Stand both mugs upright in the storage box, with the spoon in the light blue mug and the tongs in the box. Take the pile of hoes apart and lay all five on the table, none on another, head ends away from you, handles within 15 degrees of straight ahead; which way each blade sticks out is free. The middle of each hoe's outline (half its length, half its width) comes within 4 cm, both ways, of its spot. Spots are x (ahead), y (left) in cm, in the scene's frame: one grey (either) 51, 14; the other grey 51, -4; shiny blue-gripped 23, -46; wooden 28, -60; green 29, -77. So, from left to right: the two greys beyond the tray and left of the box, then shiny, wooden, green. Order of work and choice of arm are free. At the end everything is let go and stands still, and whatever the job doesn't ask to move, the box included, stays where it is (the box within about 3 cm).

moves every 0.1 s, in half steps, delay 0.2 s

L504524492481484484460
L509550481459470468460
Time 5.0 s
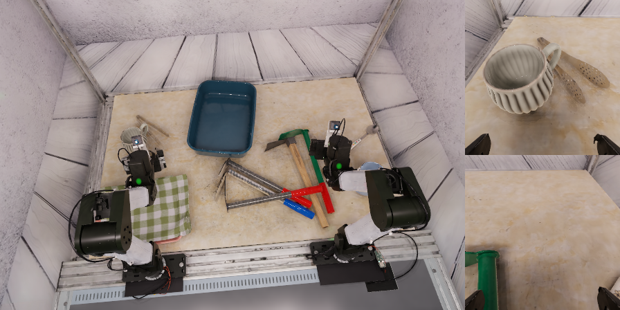C561 R586723387514547587599491489093 L415722373470546584595509529094

L517536503454454459478
L524516520452446458500
L529508531454442464500
L529512526453440472500
L523518515454444481500
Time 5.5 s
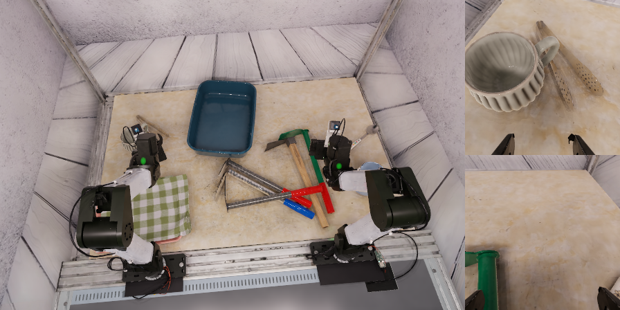C561 R586723387514547587599491489093 L420721380469564570590497543052

L518516512459448488500
L511514502467454494500
L507510503473460500500
L506508501478470504500
L505504507484478504500
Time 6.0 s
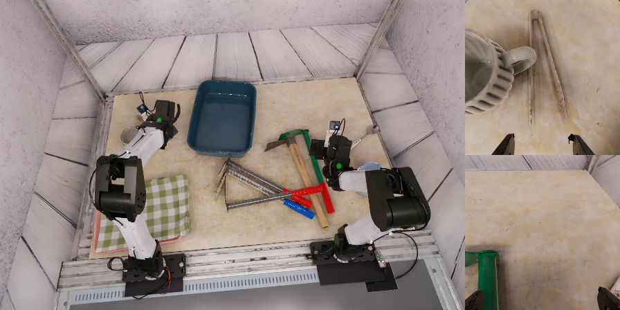C561 R586723387514547587599491489093 L428720393463579549575494566052

L498502497487484507500
L493504490490490507500
L490504483491492509500
L491504487493494507500
L492502489495494506500
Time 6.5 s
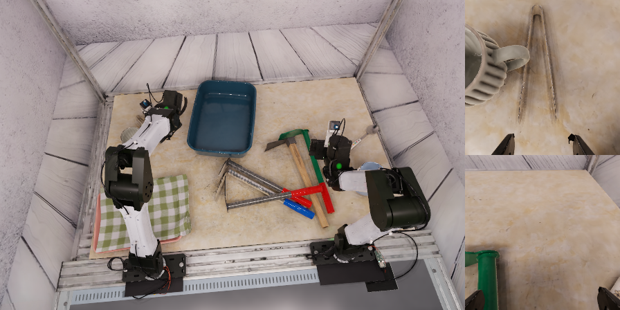C561 R586723387514547587599491489093 L430720396460582541569497573052

L493502490495496506500
L494502495496496505500
L496502498
hold
hold
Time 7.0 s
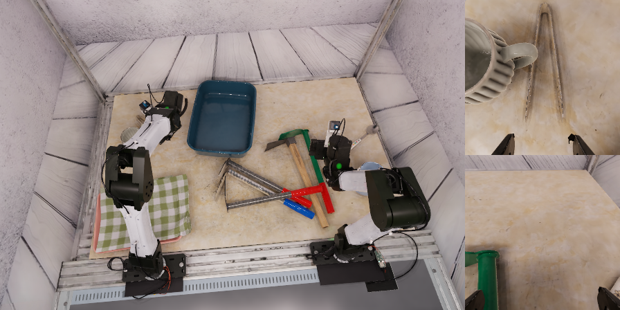C561 R586723387514547587599491489093 L429720394458582538567500574052

hold
hold
hold
L494518519503502500500
L486536535504504499500
L475556545504504499500
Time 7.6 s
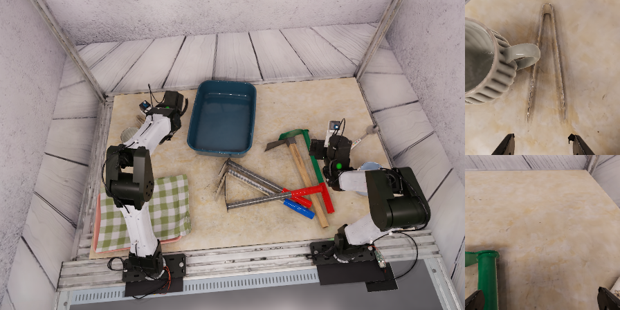C561 R586723387514547587599491489093 L428720394456582537566501575052

L468564545
L465556540
L467546536503504498500
L477536529
L483532524502504496500
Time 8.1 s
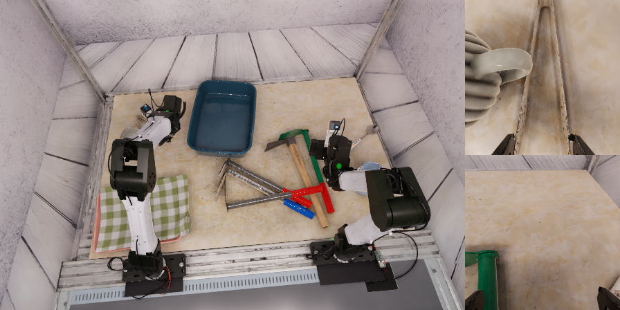C561 R586723387514547587599491489093 L424732399455581537566503575052

L491520519502504496500
L496508515502504496500
L497500512504504495500
L498498511502504496500
L499500508502504496500
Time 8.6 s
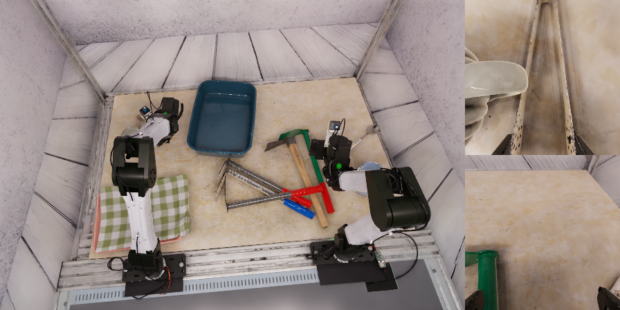C561 R586723387514547587599491489093 L421737402455581536566503575052

L499500508502504496500
L497502507
L498502504
hold
hold
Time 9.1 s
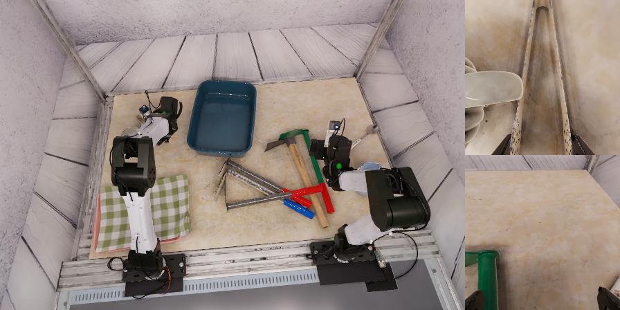C561 R586723387514547587599491489093 L421737403456582537567502575052

hold
hold
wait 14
L500500500500500500460
L500500500500500500460
L500500500500500500460
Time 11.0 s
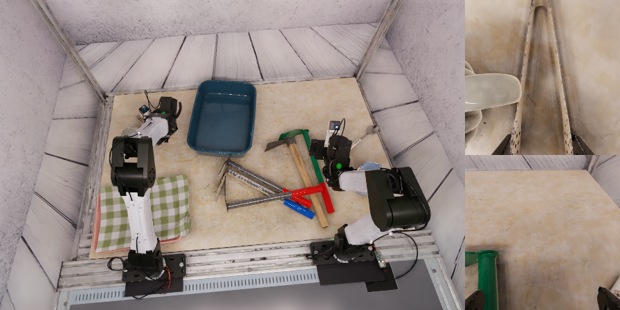C561 R586723387514547587599491489093 L421737403457582538567501574050

L500500500500500500460
L500500500500500500460
hold
L505478489491500501490
L510456480484498502490
L526410501487502499490
L539372526496504498490
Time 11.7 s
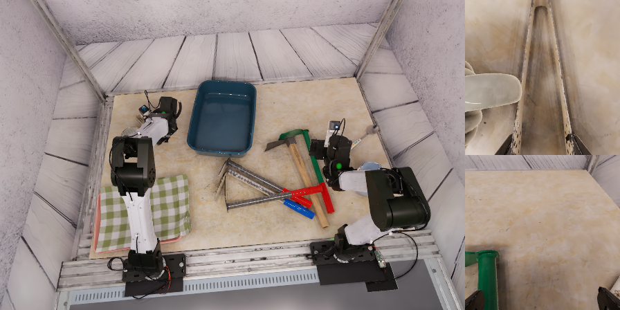C561 R586723387514547587599491489093 L421736402457582536567503574048

L565368542504516495490
L584392538501526492490
L617442522496544488490
L643470521494558485490
L664486516496570484490
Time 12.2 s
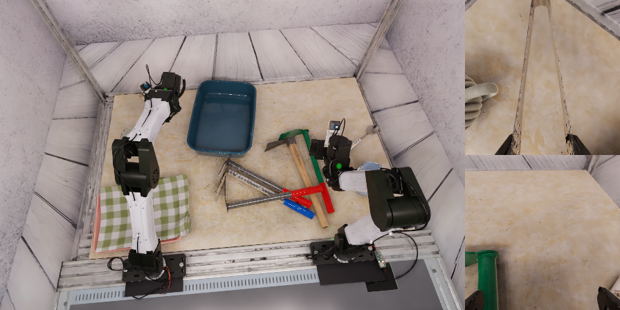C561 R586723387514547587599491489093 L431713411462582544573497568048

L676482519500576483490
L677478521507580483490
L679472527512582482490
L681470530516582481490
L683468532519582482490
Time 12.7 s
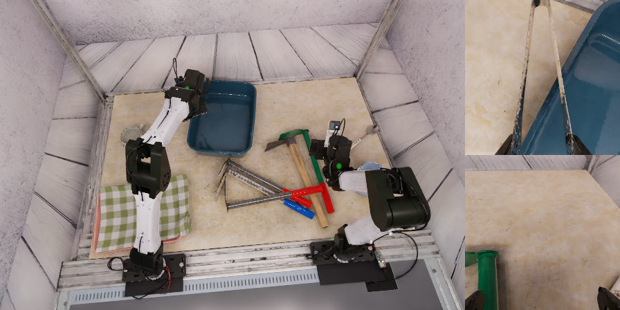C561 R586723387514547587599491489093 L458712412487586549592492538048

L668474532520574483490
L655478531523568484490
L621496531521552485490
L595512530521540488490
L562538525513526491490
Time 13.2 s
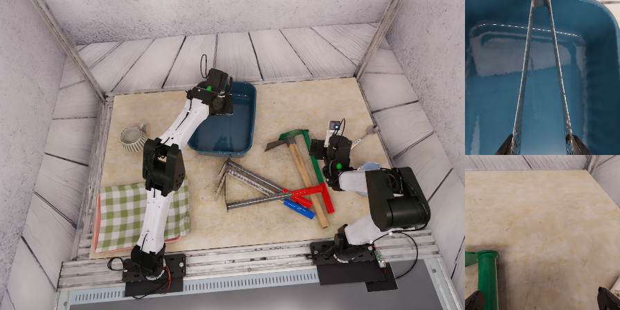C561 R586723387514547587599491489093 L490712415519583552598482492048

L542560521510518493490
L527572513505512497490
L521574509502510496490
L519554509502508496490
L519534509504506495490
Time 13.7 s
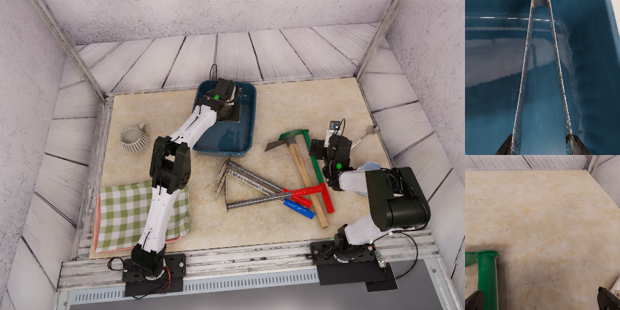C561 R586723387514547587599491489093 L499724417528582551596481478048

L517510510508506494490
L518496512508506494490
L518488512508506494490
L517486510507506495490
L517486510507506495490
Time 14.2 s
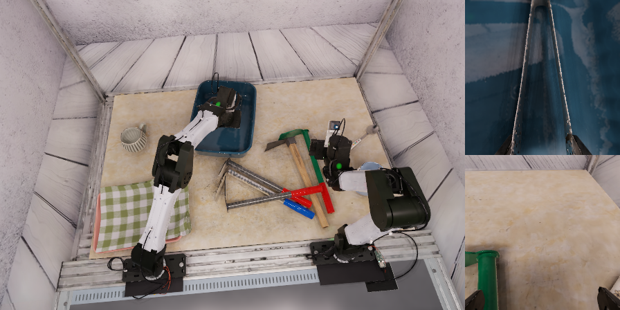C561 R586723387514547587599491489093 L499734416528583548596481478048

L517486510507506495490
L514486510507504495490
L513488508507504495490
L510488507505502497490
L506492505
L504494502
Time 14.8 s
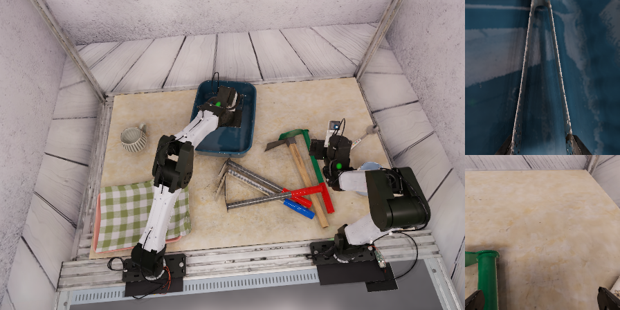C561 R586723387514547587599491489093 L500734417530582549595480475048

L501496502
hold
hold
hold
L497500500500500500521
L497500500500500500521
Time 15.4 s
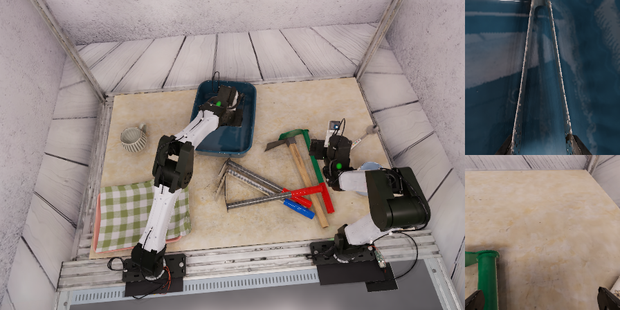C561 R586723387514547587599491489093 L501733418531581550595480475048

L497500500500500500518
hold
L498502497
L498502497
L498502497
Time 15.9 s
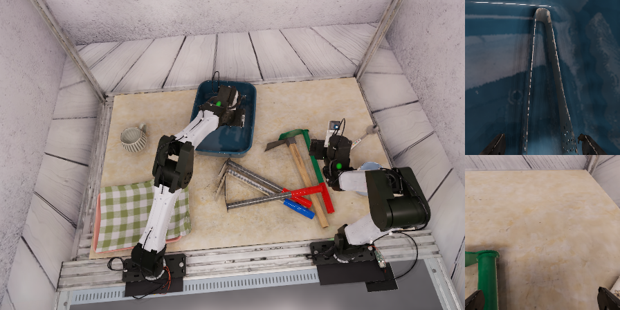C561 R586723387514547587599491489093 L501732418531580551595479475068

L498502497
L498502497
L498502497
L487476489492500503500
L476450483489500505500
L452416485492498503500
L432392487498496501500
L383394471494490502500
L350400455492484503500
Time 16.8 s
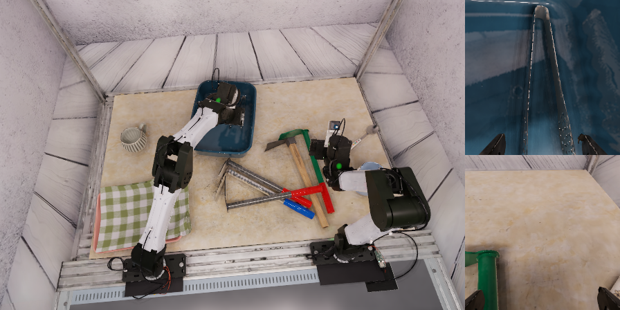C561 R586723387514547587599491489093 L500729416530583547595480475068

L331418436485482503500
L334436430482484503500
L343446428481486501500
L348454422480488500500
L350450421480488500500
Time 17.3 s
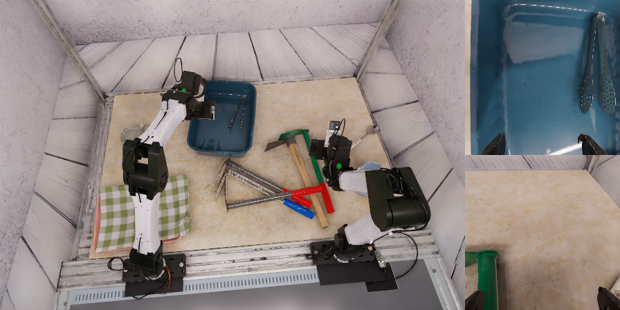C561 R586723387514547587599491489093 L473713410524586546597480486068

L351448420480488497500
L353446418481488494500
L355448414480488492500
L358444422484486492500
L363434433490486493500
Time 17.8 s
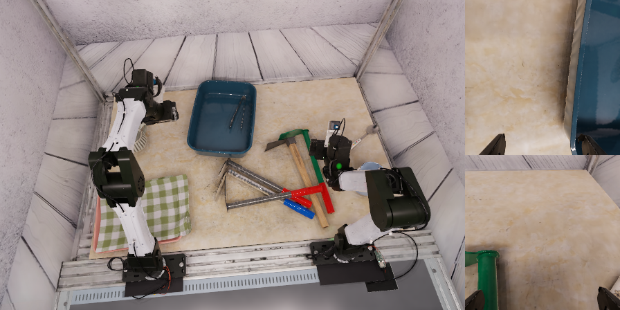C561 R586723387514547587599491489093 L437705398519590538598478502068

L384444458501488494500
L402464479509490499500
L447518481503496498500
L477552482499500496500
L503564480495502493500
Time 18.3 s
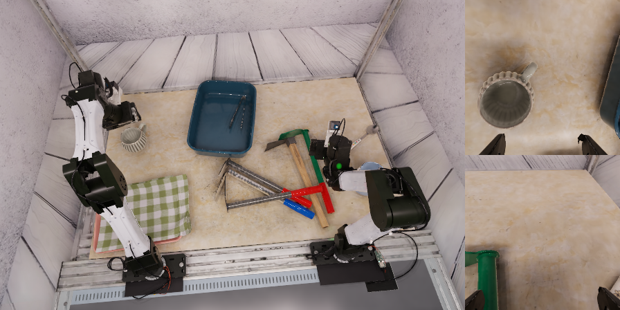C561 R586723387514547587599491489093 L408698391516591539596476516068

L507548483497502495500
L505512494
L504494499507500500500
L503484500507500500500
L503482498
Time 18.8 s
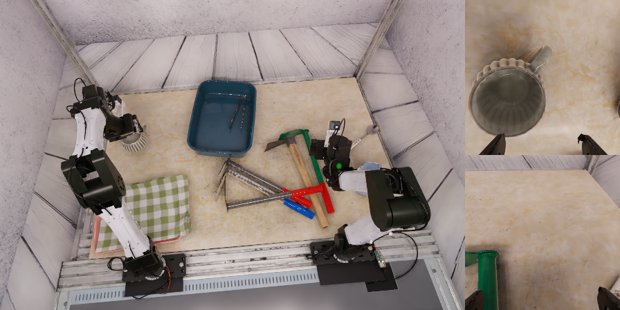C561 R586723387514547587599491489093 L408711387519592533595474516068

L502478496
L504478495
L504482495
L503490493
L501500494
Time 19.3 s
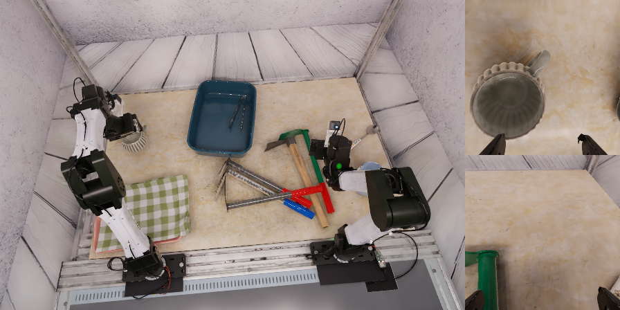C561 R586723387514547587599491489093 L408709388519591536595474516068

L499504496
L499504498
L499504498
L499504498
L499504498
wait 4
L498522514501500502466
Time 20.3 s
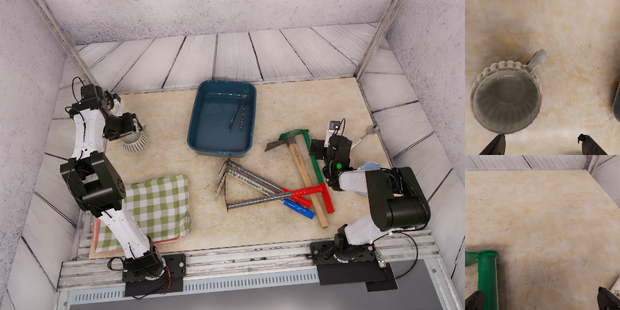C561 R586723387514547587599491489093 L408708387519591536595474515068

L498542528504498502466
L503564535504498502483
L508584536
L511584532498498501500
L515572531498500501500
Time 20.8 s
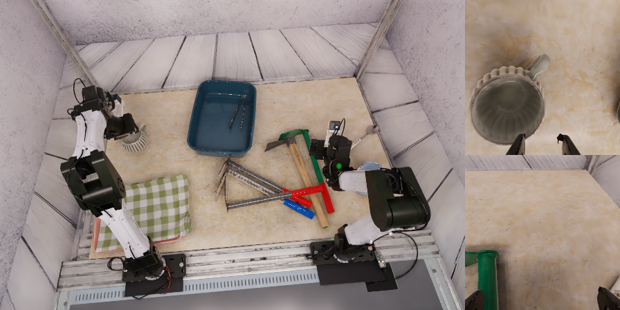C561 R586723387514547587599491489093 L407712389519591538595474515034

L513556528
L511550522498500501500
L508538514
L505530511
L506522508
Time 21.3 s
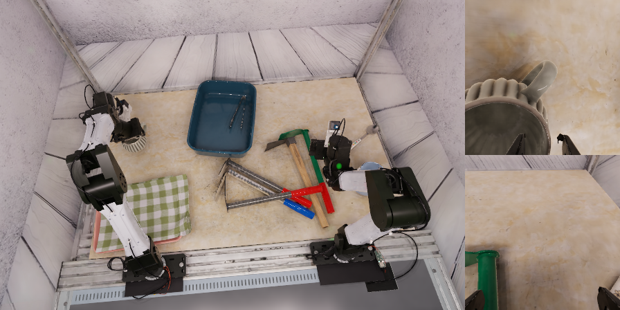C561 R586723387514547587599491489093 L409722392520591536595473515034

L506518508
L506518508
L505518507
L503518505
L501512502
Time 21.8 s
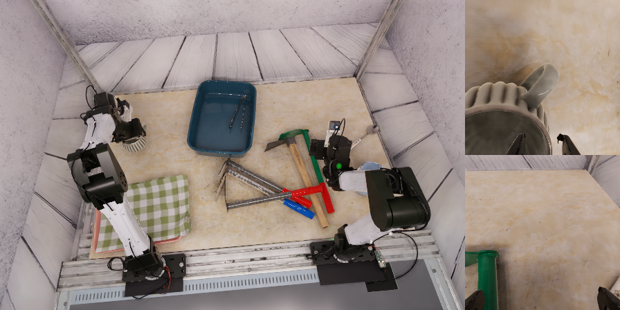C561 R586723387514547587599491489093 L410724393520591536595473515034

L498508501
hold
hold
hold
hold
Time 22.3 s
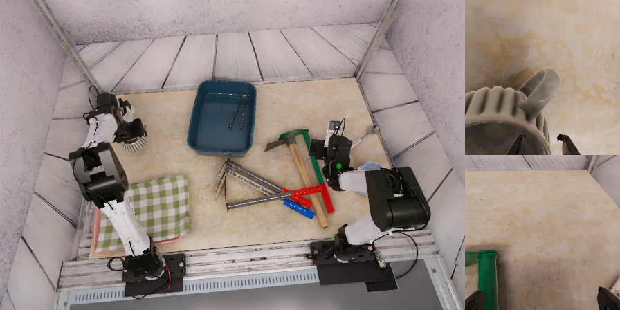C561 R586723387514547587599491489093 L410725393519591536595474516034

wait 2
L502500499500500500466
L502500499500500500466
L500498497500500500488
L499500496498500501491
L499500496498500501491
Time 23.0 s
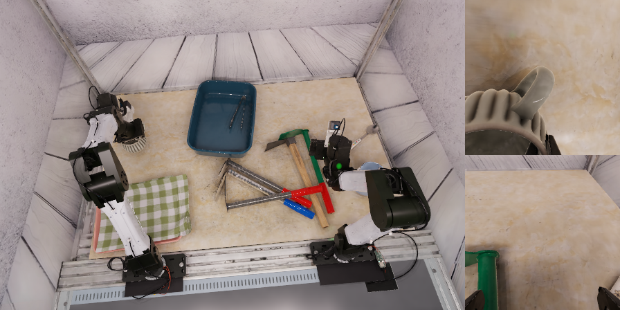C561 R586723387514547587599491489093 L410725394519591536595473516010

L499500496498500501491
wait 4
L504472482492500499491
L508442467485500496491
L512400479492500499491
L516364501503500500491
L537356530518504504491
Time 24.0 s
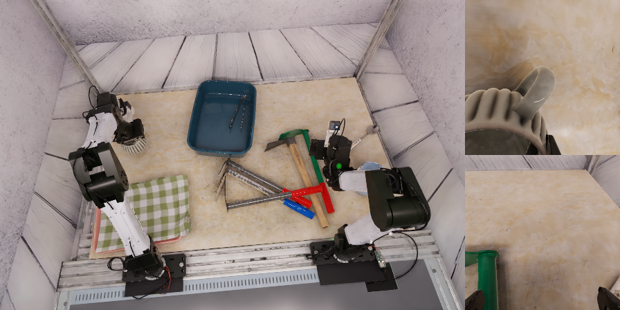C561 R586723387514547587599491489093 L411725392520592533595474517010

L560360543523506505491
L604388539524512503491
L636402535524516503491
L655406534526518501491
L658398539532516499491
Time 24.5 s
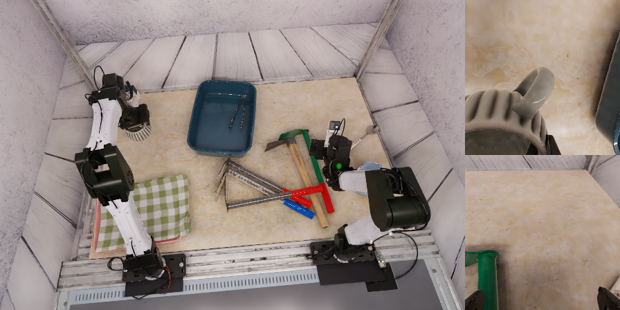C561 R586723387514547587599491489093 L423709396520592533596475512010

L651386546538516498491
L646382553541514495491
L644384557540514494491
L647398557536516492491
L636434553526514491491
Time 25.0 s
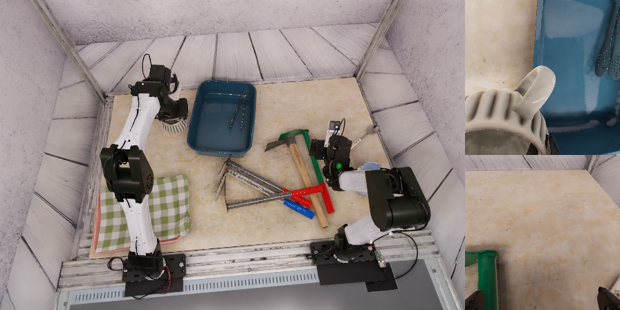C561 R586723387514547587599491489093 L458702400527590535596474494010

L618464541517514493491
L584500528505508497491
L559518524502506499491
L530540521497502502491
L511554519493500505491
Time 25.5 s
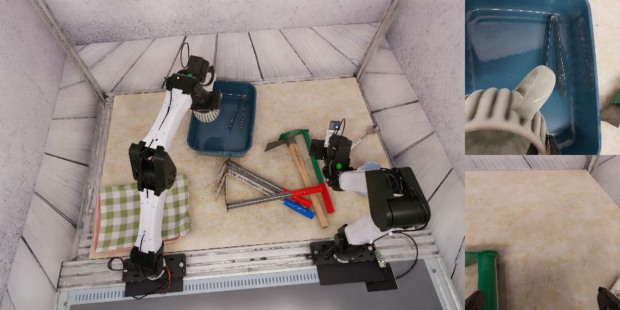C561 R586723387514547587599491489093 L485701406534587537594471480010

L498556518492498506491
L496552518493498505491
L494520519
L495492521510498497491
L496470522516500496491
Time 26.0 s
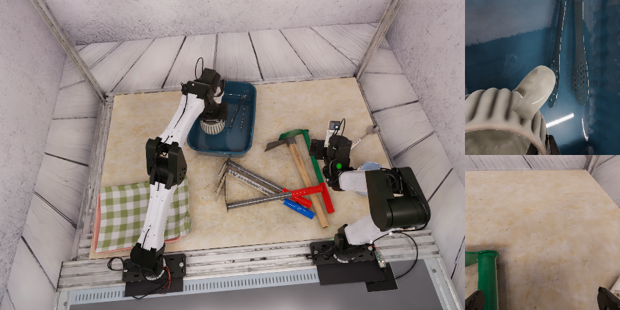C561 R586723387514547587599491489093 L488720407530592524595474483010

L495468521518500494491
L495474521516500496491
L492480520515500497491
L492488516512498496491
L489496513510498497491
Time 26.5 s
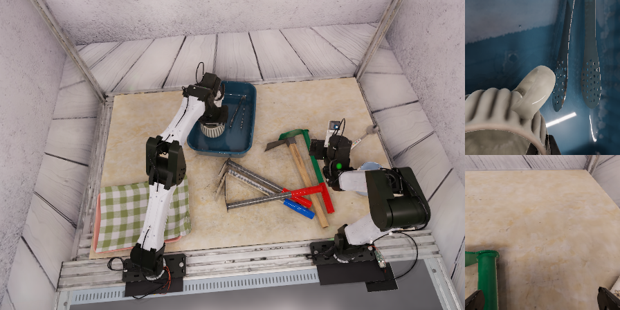C561 R586723387514547587599491489093 L488725406529593523595474483010

L489496513509498499491
L490496514506500498491
L490496514
L490496514
L490496514
